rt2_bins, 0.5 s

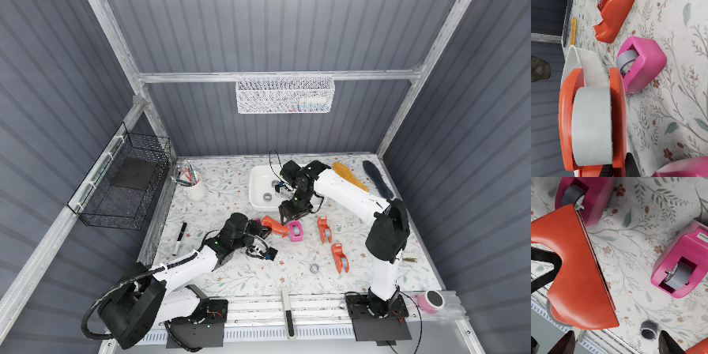R 260 -22 165, -17 27 -95, 48 -82 -32, 60. L 244 59 118, 47 -71 -53, -44 34 -83, 9. Camera -121 66 886, 63 0 -77, -2 -100 -1

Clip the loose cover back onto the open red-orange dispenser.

0 137 112 97 92 114 82 95 123 147 137 124 166 185 255
